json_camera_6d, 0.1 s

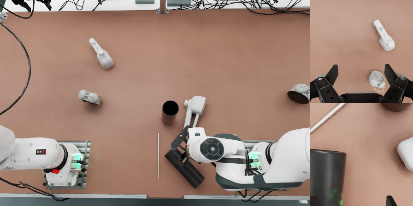R 159 235 910, -6 26 96, 66 -71 23, 89. L -503 -410 816, 4 31 95, 100 -5 -3, 89. Camera 1041, -2 -32 -95
{"right": {"position": [0.159, 0.235, 0.910], "rotation": [-0.746, -0.653, 0.131, 0.664, -0.712, 0.228], "gripper": 0.089}, "left": {"position": [-0.503, -0.410, 0.816], "rotation": [-0.041, -0.950, 0.311, 0.998, -0.053, -0.029], "gripper": 0.089}}

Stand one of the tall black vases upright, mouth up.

{"right": {"position": [0.128, 0.253, 0.893], "rotation": [-0.712, -0.687, 0.148, 0.701, -0.682, 0.209], "gripper": 0.089}, "left": {"position": [-0.503, -0.410, 0.816], "rotation": [-0.041, -0.950, 0.311, 0.998, -0.053, -0.029], "gripper": 0.089}}
